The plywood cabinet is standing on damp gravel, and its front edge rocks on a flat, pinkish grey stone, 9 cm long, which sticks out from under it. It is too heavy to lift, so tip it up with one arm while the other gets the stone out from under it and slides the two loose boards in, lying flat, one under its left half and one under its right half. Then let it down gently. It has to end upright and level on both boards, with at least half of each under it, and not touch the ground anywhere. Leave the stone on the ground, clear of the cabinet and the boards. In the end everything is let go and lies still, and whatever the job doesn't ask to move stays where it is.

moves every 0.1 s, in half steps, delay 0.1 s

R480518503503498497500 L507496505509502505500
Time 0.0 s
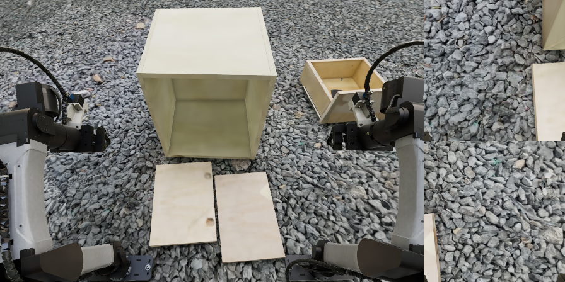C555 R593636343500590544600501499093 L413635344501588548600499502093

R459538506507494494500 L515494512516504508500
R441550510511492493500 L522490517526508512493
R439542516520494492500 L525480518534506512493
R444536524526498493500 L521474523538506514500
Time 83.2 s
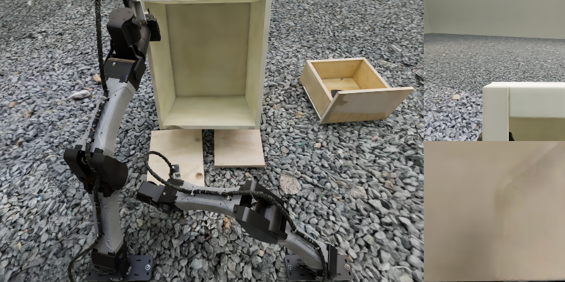C555 R467706334497588547600500506092 L449586430499491600600500501013

R504466629539520504500
R502464627541520504500
R499462623540520506500
R501462618540518506500
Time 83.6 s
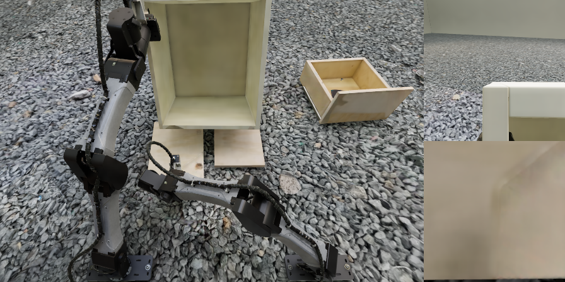C555 R466706345498585553600501503092 L449586430499491600600500501013

R504460617540518506500
R510464612538518506500
R513468609539518504500
R516464606539518504500
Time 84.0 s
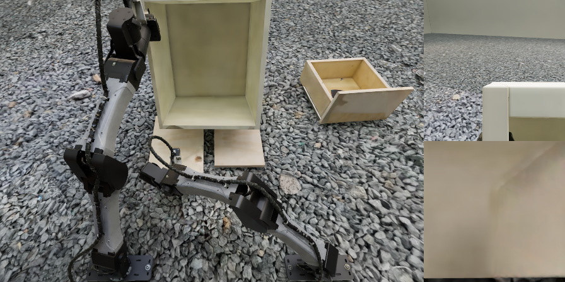C555 R466706353498581558600501502092 L449586430499491600600500501013

R520462601537518505500
R519462586533516504500
R518462573531514503500
R516466555527514501500
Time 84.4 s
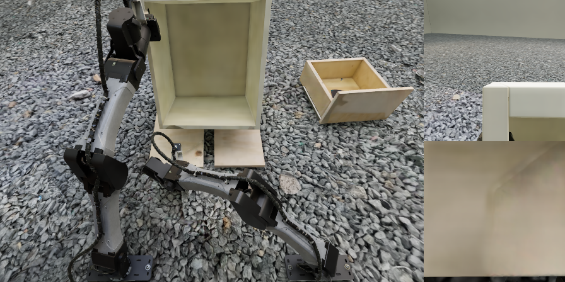C555 R467706359497578562600502502092 L449586430499491600600500501013

R516470544523514500500
R508466512516510502500
R502462484510506502500
R501462468508504501500
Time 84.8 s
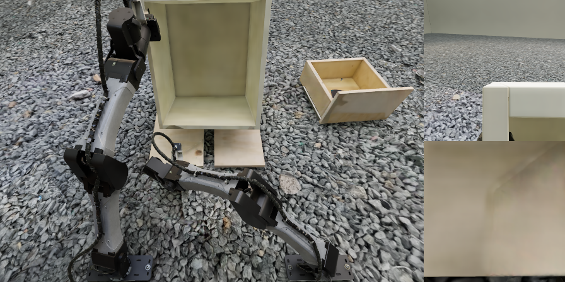C555 R467706359498577564600502501092 L449586430499491600600500501013

R507456441503504497500
R512452421502502494500
R511448417502502494500
R496406419505498504500
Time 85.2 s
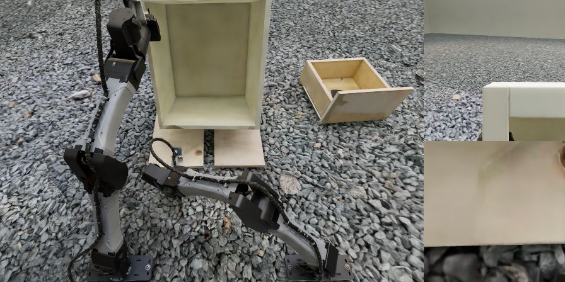C555 R468706350501578563600498501092 L449586430499491600600500501013

R479366430510496514500
R480370456513498517500
R482384480513502517500
R488410498512504515500
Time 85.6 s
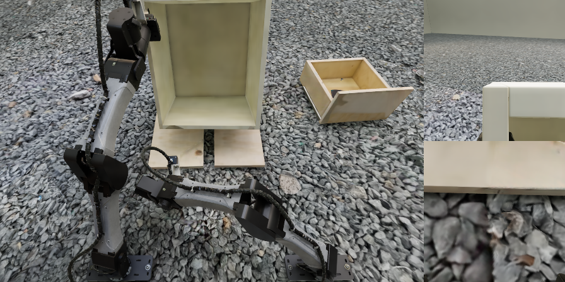C555 R466698341498578562600499505092 L449586430499491600600500500013

R492432504511504510500
R492438504511504510500
R492438505511504510500
R491438507511504510500
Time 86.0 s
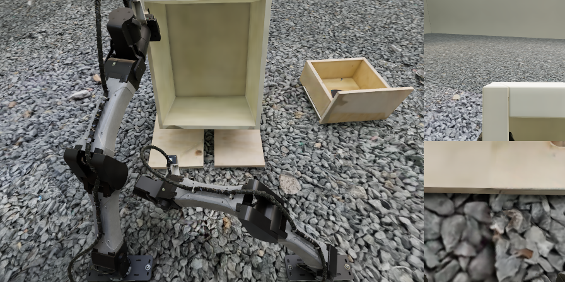C555 R467696341498578562600500504092 L449586430499491600600500500013

R493444508511502510500
R496462505509502505500
R499484502
R498506499
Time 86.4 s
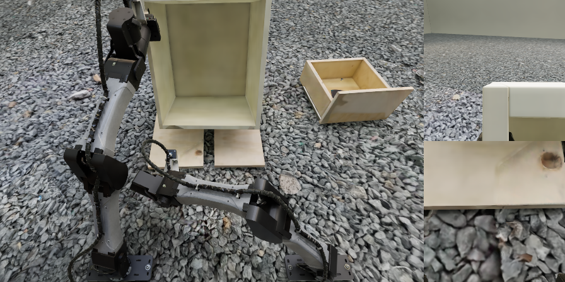C555 R465687342495575566600505502092 L449586430499491600600500500013

R500516496
R500516496
R501516498
R501516498
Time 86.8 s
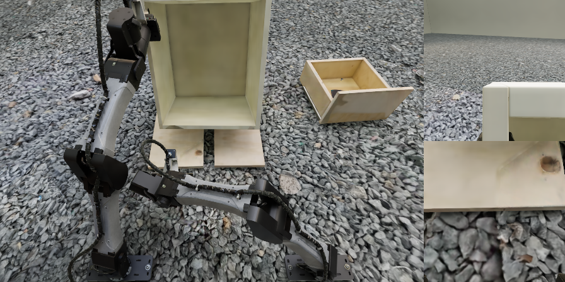C555 R465687342495574567600505502092 L449586430499491600600500500013

R502516501
R502516501
R502516501
R500516500
R500514500
R500510500
hold
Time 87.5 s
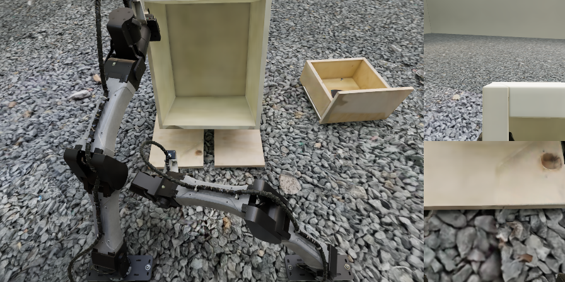C555 R465689342496575566600503502092 L449586430499491600600500500013

hold
hold
L501506492
L500508483502500501490
L500512472504500500490
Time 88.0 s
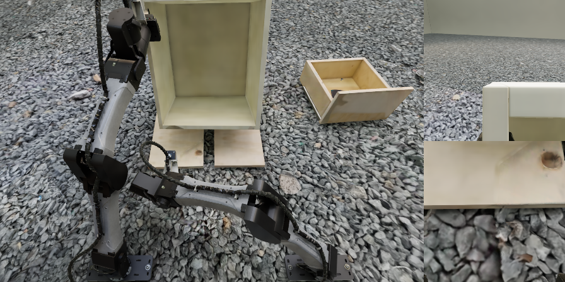C555 R465689342496575566600503502092 L449586429500490600600500500013

L500512466506498500490
L500512460509498499490
L500514453511498500490
L500518449511498500490
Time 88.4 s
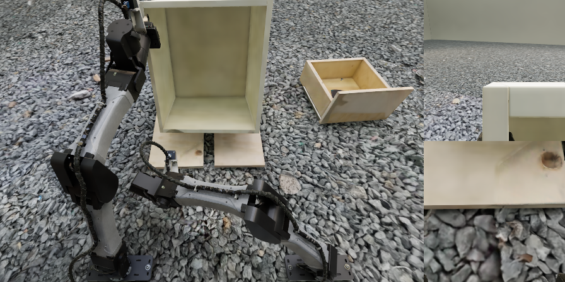C555 R465689342496575566600503502092 L449588422500485599600500500013

L500518449511498498490
L499520451511498500490
L499520451511498500490
L499522451511498498490
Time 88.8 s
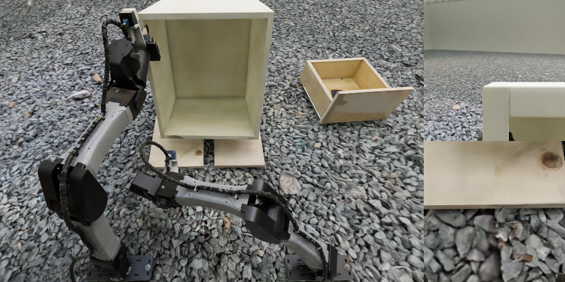C555 R465689342496575566600503502092 L449591413500477597600500500013

L499522451511498498490
L498522452511498498490
L500518455511498500490
L499516457510496497490
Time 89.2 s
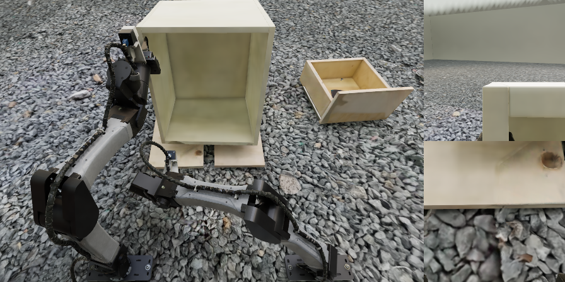C555 R465689342496575566600503502092 L449595405501470595600500499013

L499512457511496498490
L499512457511496498490
L500510455511496498490
L500510453511496498490
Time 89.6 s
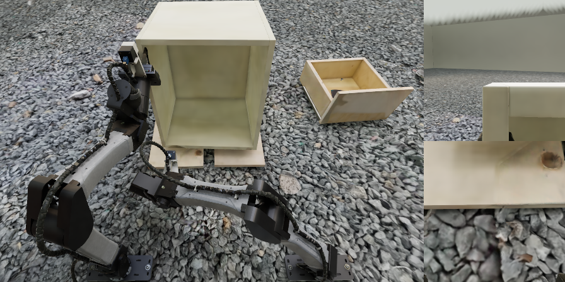C555 R465689342496575566600503502092 L449599398500463593600500500013

L504510448511498500490
L507510447511498500490
L509512448510496502490
L509504463506496500490
